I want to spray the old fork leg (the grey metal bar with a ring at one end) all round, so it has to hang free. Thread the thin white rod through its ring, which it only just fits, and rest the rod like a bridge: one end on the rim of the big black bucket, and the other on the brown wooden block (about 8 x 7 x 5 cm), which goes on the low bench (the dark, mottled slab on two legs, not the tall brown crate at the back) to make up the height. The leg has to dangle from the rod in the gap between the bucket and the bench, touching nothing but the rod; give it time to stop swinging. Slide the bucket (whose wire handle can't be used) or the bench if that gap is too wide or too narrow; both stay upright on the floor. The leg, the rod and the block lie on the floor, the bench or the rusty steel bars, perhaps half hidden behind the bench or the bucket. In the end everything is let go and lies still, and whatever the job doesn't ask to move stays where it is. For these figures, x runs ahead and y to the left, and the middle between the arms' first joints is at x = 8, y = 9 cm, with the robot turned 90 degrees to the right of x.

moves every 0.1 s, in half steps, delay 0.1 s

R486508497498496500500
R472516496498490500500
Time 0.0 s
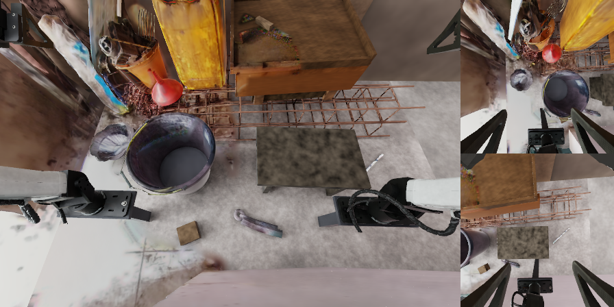C564 R610564339501590543600501497094 L390560346505588547600498494094

R449532490496482501500
R433538486496478499500
R432530484500478498500
R434528482504478499500
R438530481504478499500
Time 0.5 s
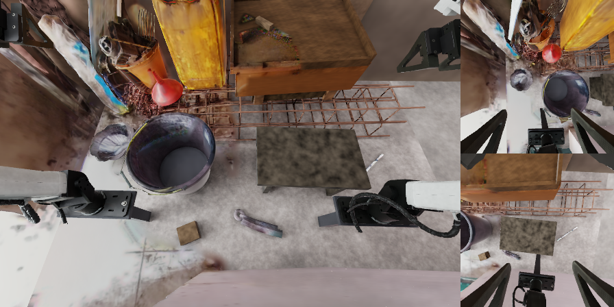C564 R597574336493594535599503514094 L390560346505588547600498494094

R437536481502478498500
R453522488504484499500
R455524489504486499500
R454530486504484499500
R441540478502478498500
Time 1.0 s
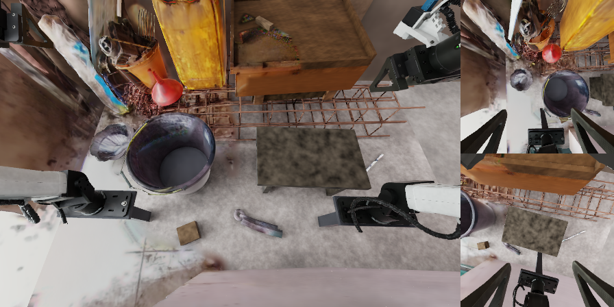C564 R585583331488595529596503529094 L390560346505588547600498494094

R456528485502484498500
R458526485504484501500
R454530485504484501500
R444544476500478502500
R457530483502484502500
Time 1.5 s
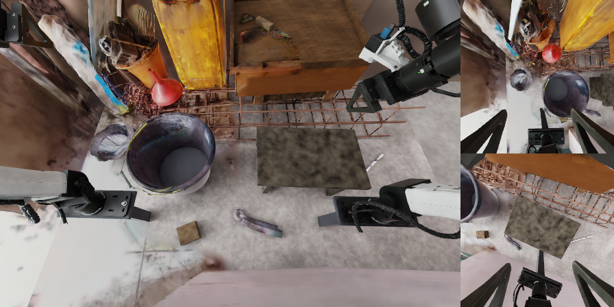C564 R574592325484596522589505544094 L390560346505588547600498494094

R456530487504484503500
R448534483503482505500
R438546475499476504500
R453532482501484504500
R452530486501484506500
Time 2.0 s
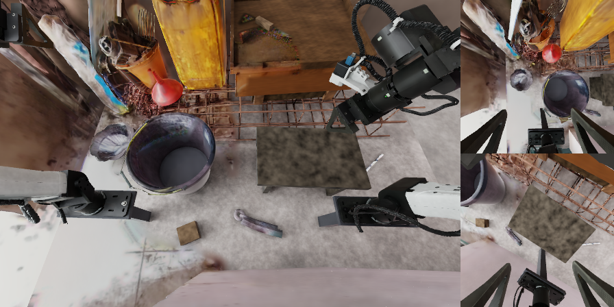C564 R564601319482597516582506557094 L390560346505588547600498494094

R446538485499482506500
R435552477495476505500
R447542481495482505500
R444542483496482507500
R439542479496480509500
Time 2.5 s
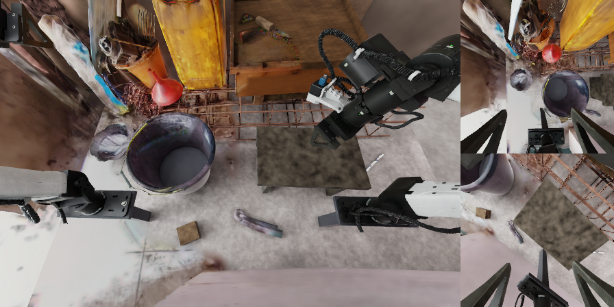C564 R556609315480597512573507568094 L390560346505588547600498494094

R430554471494474509500
R445542479494480509500
R443540480496480509500
R437542479498478510500
R427554469498472510500
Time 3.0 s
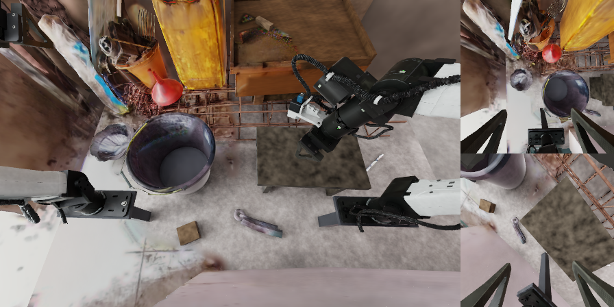C564 R546618310477597505562511578094 L390560346505588547600498494094

R444544474498478510500
R441540478500480512500
R435540477500478512500
R425552468500472512500
R442542474498478510500
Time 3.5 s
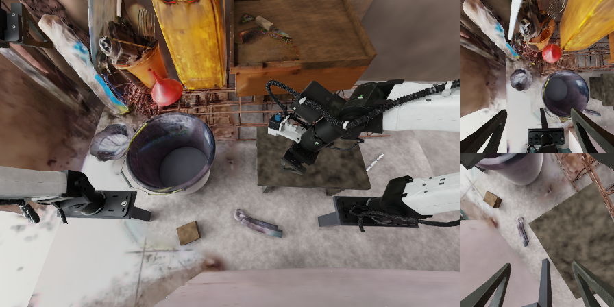C564 R535629304474597500549513586094 L390560346505588547600498494094

R442538476502476513500
R434538474503474513500
R426550464503468513500
R443542470502474511500
R442538474503476513500
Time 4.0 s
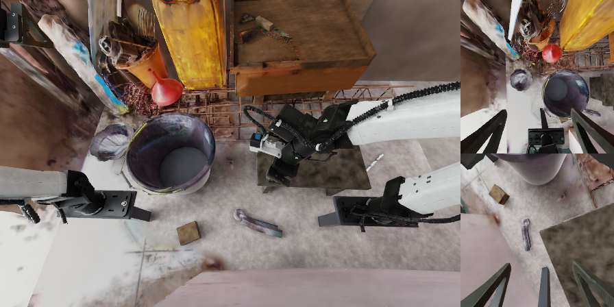C564 R525638298472596497535513593094 L390560346505588547600498494094

R436538473505474515500
R426548464505470515500
R440538472503474513500
R434534474505476517500
R426530475506474520500
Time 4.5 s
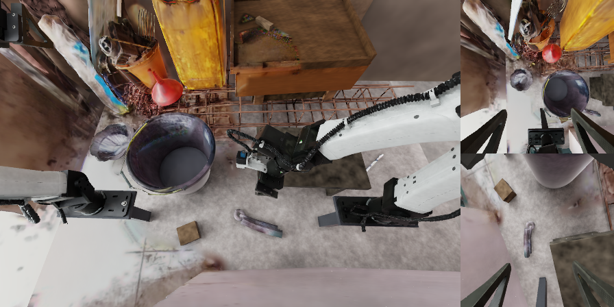C564 R516647293468595495522512597094 L390560346505588547600498494094

R413540466506470520500
R426526473505476517500
R417520477506476522500
R411518476507476524500
R402532468507472524500
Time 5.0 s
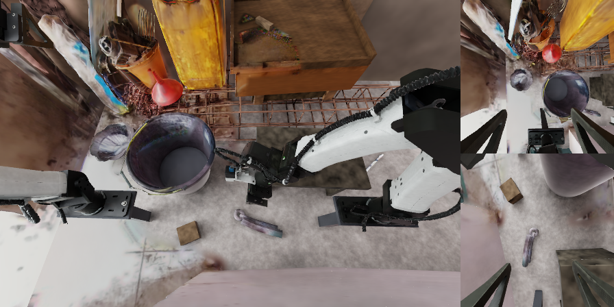C564 R506656287464593493508510599094 L390560346505588547600498494094

R422524472506478520500
R422522474506478520500
R416522473506478522500
R405534466506476522500
R424526470505480517500
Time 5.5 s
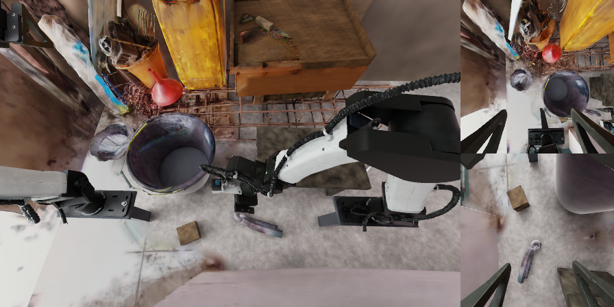C564 R494664281458591492494506600094 L390560346505588547600498494094

R427526469505480517500
R423526468504480519500
R410536461504478519500
R431530466503482515500
R431530466503482515500
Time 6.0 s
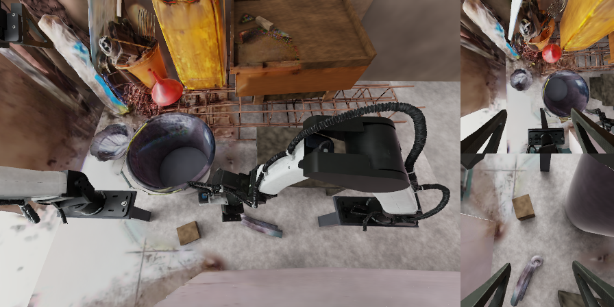C564 R483672276454588490484503599094 L390560346505588547600498494094

R430532465503482515500
R416542460503480517500
R436532464502484513500
R441534461500484512500
R437536461500484512500
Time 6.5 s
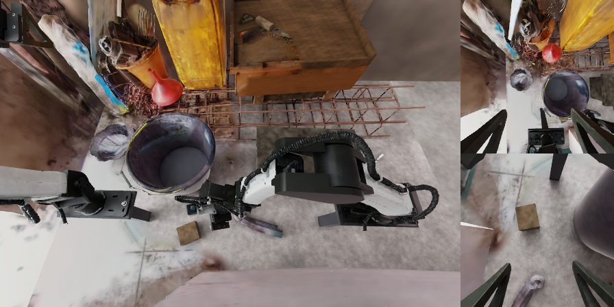C564 R473679270451586488476500597094 L390560346505588547600498494094

R426546454499482514500
R445538458498484510500
R453536458498484510500
R457530463498486508500
R454532464498486508500
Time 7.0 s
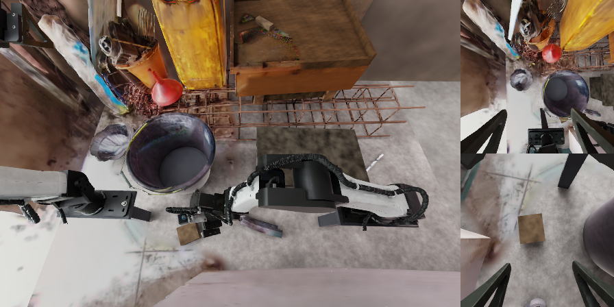C564 R462687265447584485470498595094 L390560346505588547600498494094

R464532464497486505500
R476530467497488504500
R486528471498488502500
R489526473498490500500
R491524474498490500500
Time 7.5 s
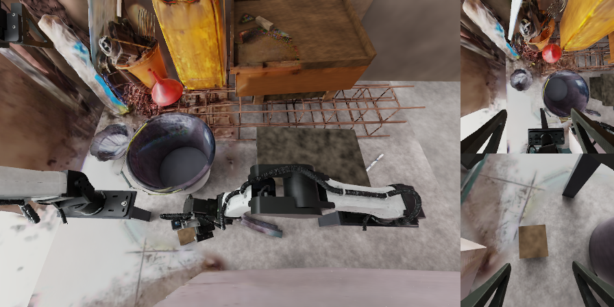C564 R456691262445582483466497594094 L390560346505588547600498494094

R491522474496490499500
R495524474496490497500
R495528474496490497500
R499526475496492497500
R505522476497492495500
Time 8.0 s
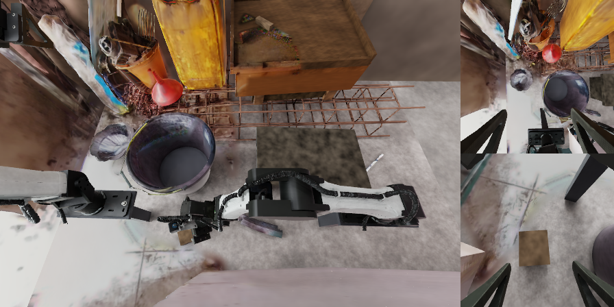C564 R453692260444581482465497594094 L390560346505588547600498494094

R508520479497492495500
R506516483496492497500
R503516484498494498500
R505514485498494498500
R507514487498494498500
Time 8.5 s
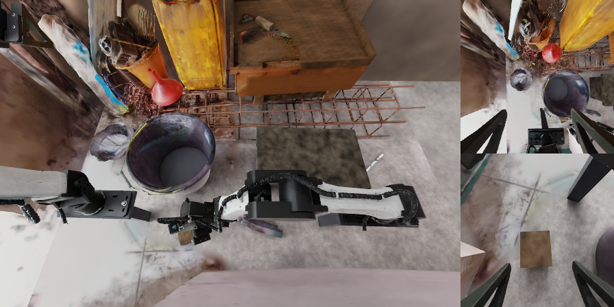C564 R454694259444581481464497593094 L390560346505588547600498494094

R506510489
R501504494
hold
hold
hold
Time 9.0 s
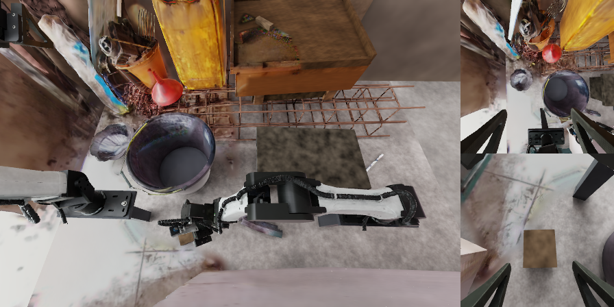C564 R454695257446581479461498592094 L390560346505588547600498494094

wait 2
R492514498
R487530495
R480558490
R482580486
R490572490499504494500
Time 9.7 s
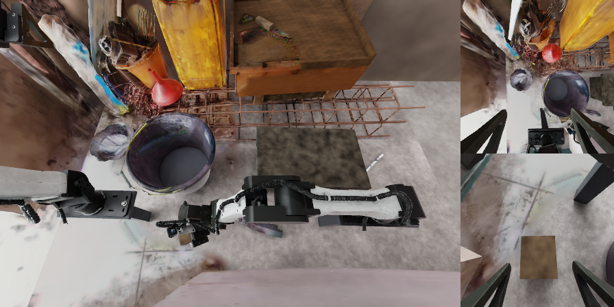C564 R450701256444580478461497592094 L390560346505588547600498494094

R495562493499504494500
R492550498501506494500
R487534502500506498500
R493528503500506498500
R503520505501506496500
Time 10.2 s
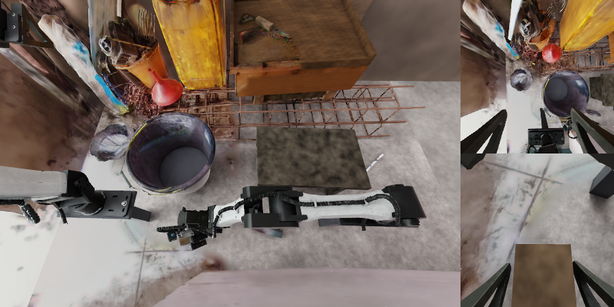C564 R448711254445580477459498591094 L390560346505588547600498494094

R503512507501506496500
R503506507501508496500
R501502506500506498500
R500502508500506498463
R500502508500506498463
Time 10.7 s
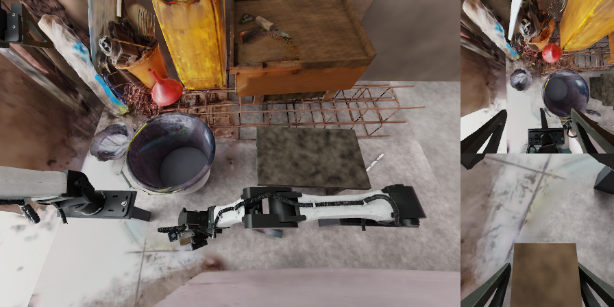C564 R448712254446581477459499591077 L390560346505588547600498494094

R501502506500506498481
R501502506500506500488
R501502506500504500488
R501502504500504500488
R501502504
